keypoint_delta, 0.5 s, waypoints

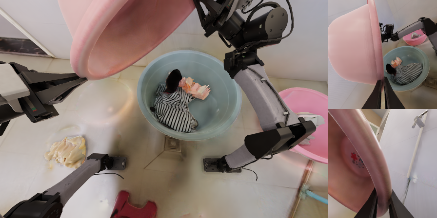R 91 166 388, -82 -45 36, 52 -31 80, 20. L -177 193 143, 82 16 54, 38 55 -74, 7. Camera 728, -1 93 37, 100 1 0

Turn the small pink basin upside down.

R475519516535440487540439470 L497477498478513528493508506
